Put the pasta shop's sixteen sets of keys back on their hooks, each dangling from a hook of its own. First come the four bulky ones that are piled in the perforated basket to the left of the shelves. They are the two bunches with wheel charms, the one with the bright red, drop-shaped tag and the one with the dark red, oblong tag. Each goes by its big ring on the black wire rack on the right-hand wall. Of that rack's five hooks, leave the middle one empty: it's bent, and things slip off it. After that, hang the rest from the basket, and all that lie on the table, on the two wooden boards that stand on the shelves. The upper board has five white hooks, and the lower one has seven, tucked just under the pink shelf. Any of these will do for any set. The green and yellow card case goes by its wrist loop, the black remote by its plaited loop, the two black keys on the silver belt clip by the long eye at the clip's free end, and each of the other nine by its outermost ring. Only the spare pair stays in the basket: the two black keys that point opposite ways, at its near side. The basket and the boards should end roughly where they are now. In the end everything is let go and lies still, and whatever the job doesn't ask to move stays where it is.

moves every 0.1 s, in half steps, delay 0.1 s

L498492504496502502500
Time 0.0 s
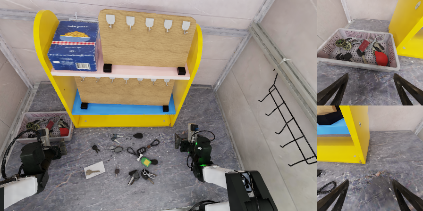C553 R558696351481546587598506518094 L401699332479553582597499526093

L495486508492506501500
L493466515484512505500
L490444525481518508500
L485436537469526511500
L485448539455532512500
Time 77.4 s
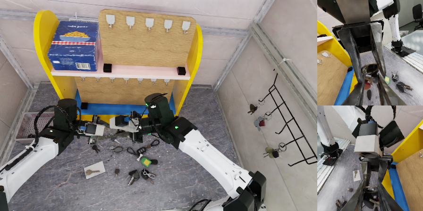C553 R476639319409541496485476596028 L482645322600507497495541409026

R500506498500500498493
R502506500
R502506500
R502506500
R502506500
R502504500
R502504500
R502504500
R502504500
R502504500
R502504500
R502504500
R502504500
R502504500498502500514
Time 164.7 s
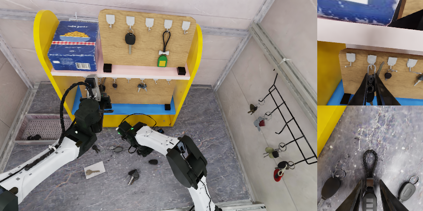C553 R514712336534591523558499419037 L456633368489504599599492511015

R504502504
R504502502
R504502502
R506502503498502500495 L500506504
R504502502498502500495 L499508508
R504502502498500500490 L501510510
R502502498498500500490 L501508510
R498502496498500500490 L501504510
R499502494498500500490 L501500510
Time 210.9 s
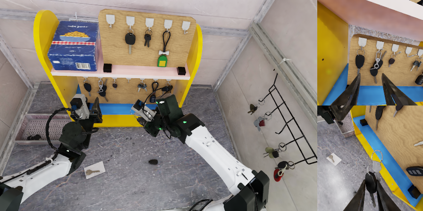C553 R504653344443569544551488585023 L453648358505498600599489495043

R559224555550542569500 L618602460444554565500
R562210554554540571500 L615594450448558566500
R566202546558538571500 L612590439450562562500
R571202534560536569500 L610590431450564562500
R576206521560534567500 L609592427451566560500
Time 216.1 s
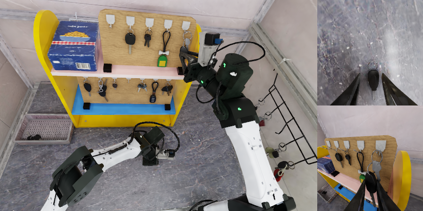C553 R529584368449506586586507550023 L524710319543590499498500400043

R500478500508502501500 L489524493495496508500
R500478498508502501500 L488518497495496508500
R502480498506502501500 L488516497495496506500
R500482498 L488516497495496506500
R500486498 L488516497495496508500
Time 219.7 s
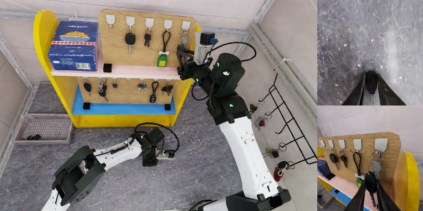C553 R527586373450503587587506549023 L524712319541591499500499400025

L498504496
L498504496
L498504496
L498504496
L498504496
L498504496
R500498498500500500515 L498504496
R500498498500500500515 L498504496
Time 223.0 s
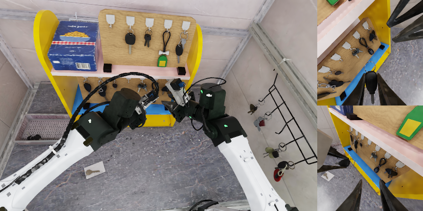C553 R519627349433545559559483579037 L498627347536551578570540441025

R389670432468434455507 L400202545572442432500
R385660434470438457510 L395224533568442434500
R383642436473440460507 L388240522564444433500
R381618437481444464509 L387264510560448437500
R383606438485448469506 L385278502560452439500
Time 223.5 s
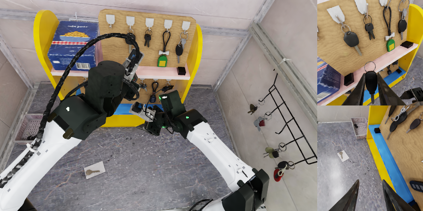C553 R493657338433571519514487598052 L485591357519520596593529476025

R389612432485454469509 L399322509553462448500
R396620429485456467506 L412356518548470454500
R404626421487458465508 L430384520541478463500
R413628416489460463505 L444394517539482467500
R428626409491462463507 L456386498539488471500
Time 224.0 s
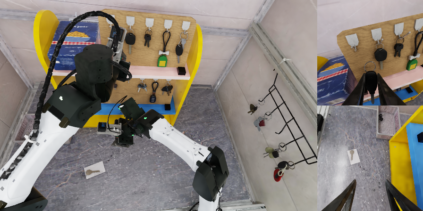C553 R470675327441581498485491598064 L477586365507512599597520490025

R438624406491462463505 L460372480541490471500
R457612414493468467505 L457360468543490470500
R471602423493472469500 L455356466543490470500
R491582439494480473500 L457360466543490472500
R498564454494484477500 L457362466543490472500
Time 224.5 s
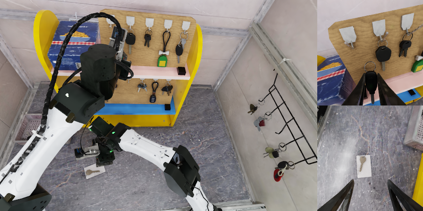C553 R454695310456588484460496592072 L477586367506512599598519492025

R511546469496490480500 L460376470538492475500
R516534477495494484500 L464398473532492479500
R520530482493498483500 L472418475525494484500
R522530480493498483500 L482440480519496488500
R522530480493498483500 L493466489513500493500
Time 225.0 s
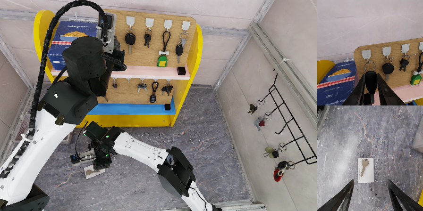C553 R453697309458589484458496590072 L472572364502496600599510498025

R522530480493498483500 L502490500504500496500
R518528481493498485500 L507508507
R513522485495498490500 L509518509
R509510493497500494500 L509518509
R504500498 L509518509
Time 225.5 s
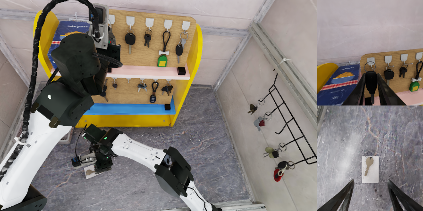C553 R455701307464591481457501590072 L470568363501492600600507499025

L509516509
L509516509
R498496502 L509516509
R498496502 L507514507
L504508504
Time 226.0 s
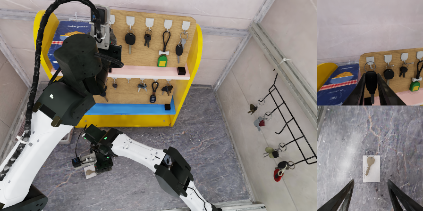C553 R456701306465592481457502590072 L471570364502494600600508499025

hold
hold
hold
hold
R476508502501498506500 L502502504
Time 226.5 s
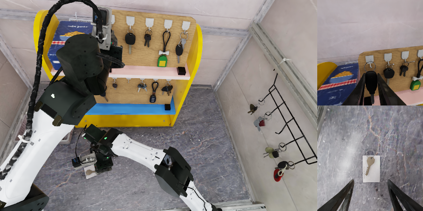C553 R456701306465592481457502590072 L471571364502495600600508499025

R453520504505498512500 L503506508
R448538499503496512500 L505508512
R455554490501496508500 L505510514
R465554487 L505506512
R471546489 L501502508
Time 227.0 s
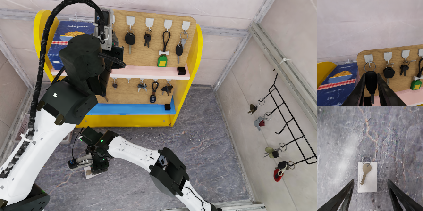C553 R449707306462591482454499589072 L472572365502496600600509499025

R487536489498502500500 L500498504
R501536484495502494500 L500496504
R507530487495502492500 L500496504
R507528489495502494500 L500496504
R507522491495502494500 L500496504
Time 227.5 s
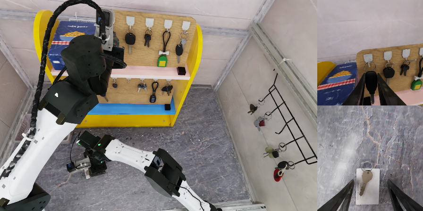C553 R448711305462591481454499589072 L472572366502495600600509499025

R507518493496502496500
R507516493496502496500
R507516493496502496500
R507516493496502496500 L502506502
R507514493 L502506502
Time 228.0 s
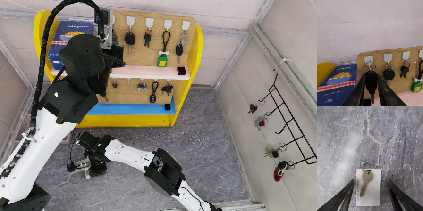C553 R448711304462591481455500589072 L472571366502494600600508499025

R506512495
R505508494
R502506498
R502506498
R502506498
R502506498
R502504498
R502504498
R502504496
R502504496
R502504498
R504504496
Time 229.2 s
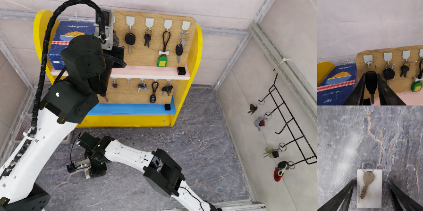C553 R448712304463591480455501589072 L472572366502494600600508498025

R504504496
R504504496498500498495 L498502500
R504504498498500498495 L498506504
R506504497498500496490 L497508506
R506504497498500496490 L497510508
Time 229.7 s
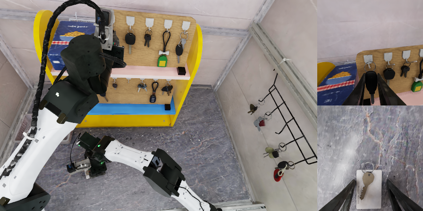C553 R448712304462591481455501589064 L472573367502495600600509499025

R506504497498500496490 L497508508
R506504497498500496490 L499504508
R506504497498500496490 L499502508
R506504497498500496490 L499500508
R506504497498500496495 L501506512
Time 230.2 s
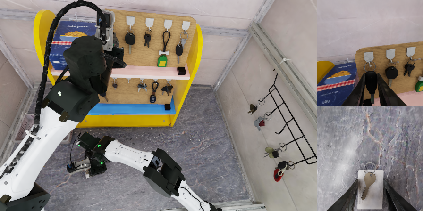C553 R448712304462590480455501590053 L472575368501496600600509499025

R506504497498500496495 L501512516
R506504497498500496495 L503514514
R506504499498500496505 L503514512
R504502498 L503506506
R504504498 L502498500506502499500
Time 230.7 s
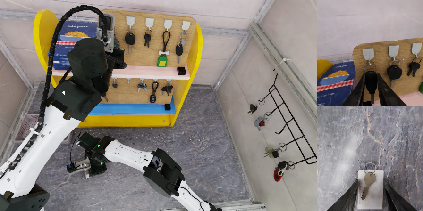C553 R448712304462591480455501590053 L472579371501497600600510499025

R504504498 L498488496506502497500
R504504498 L497486494506502497500
R504502498 L497484492
R504504498 L497484492
R504502498 L495484492
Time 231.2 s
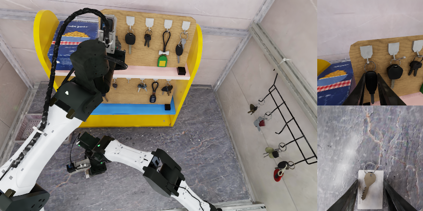C553 R448712304463591480455501590053 L472580372502496600600509498025

R504502498 L495484490
R504504498 L495486490
R504502498 L495488492
R504502500 L496494496
R504502500
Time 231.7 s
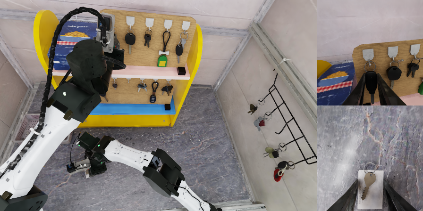C553 R448712304463591480455501590053 L471577371502493600600508498025

R504502500 L502506504
R504502500 L502508504
R502502498 L502506504
R502502500 L502506504
R502502500 L502506504
L504506504
L502506504
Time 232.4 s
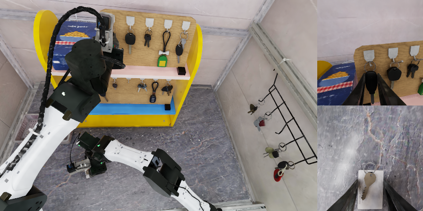C553 R448712304463591480455502589053 L471577371502493600600508498025

L504506502
L504506502498500502515
L502506502498500502515
L502506502498500502510
L502506502
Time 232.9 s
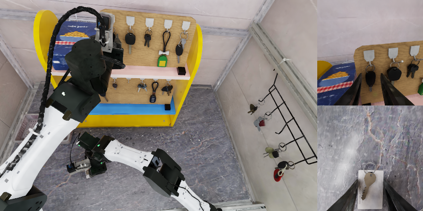C553 R448712304463591480455502589053 L471577371502493600600508498038

L502506502
L502504502
R492454505507500511500 L502504502
R485406509510500521500
R480374520518504528500
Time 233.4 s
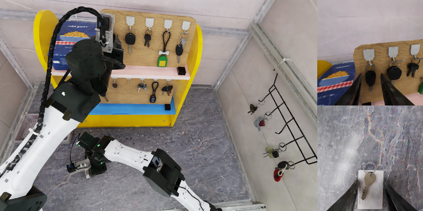C553 R448712304464591480455502589053 L471578371502494600600508498038

R475342532525508534500
R459322581544530544500
R443308624561550556500
R440308653571566562500
R441312668573574567500
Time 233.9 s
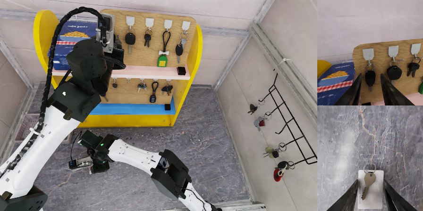C553 R452704309464593495466492594053 L472578371502494600600508498038

R451308668572578571500
R461298671570582574500
R475278668569584582500
R486258665571586588500
R503236651570584596500
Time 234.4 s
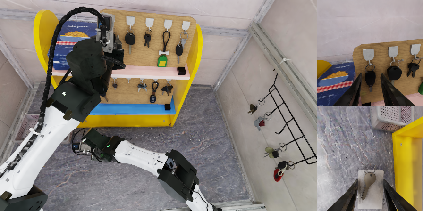C553 R454697331462581544512458590053 L472578371502494600600508498038

R514214640571584603500
R533202623571584609500
R548194613571584613500
R570198594568582616500
R585202580568580618500
